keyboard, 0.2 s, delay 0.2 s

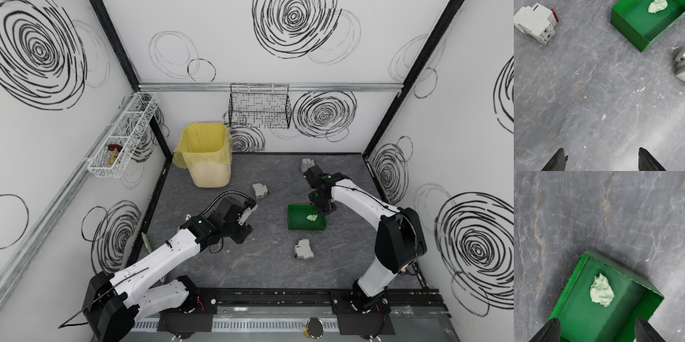R 271 780 460, 18 96 23, 42 14 -90, 54. L -42 728 350, 43 79 44, 72 -1 -69, 53. Camera 888, 0 76 65, 100 0 0

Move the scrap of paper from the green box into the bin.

R> a3 f3 w3 k1 j1 x1 L> a8 r2 s2 q1 l1
